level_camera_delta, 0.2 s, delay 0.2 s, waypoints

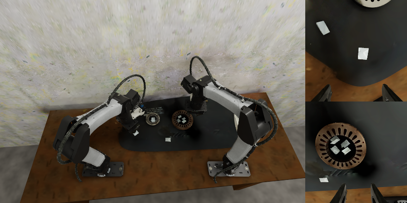R 198 816 454, 0 100 -1, 100 0 -6, 37. L -134 847 396, 5 100 -1, 70 -4 -71, 71. Camera 929, -1 84 55, 100 2 0

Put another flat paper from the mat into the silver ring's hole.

R630463487501494500501 L524534499501509505492
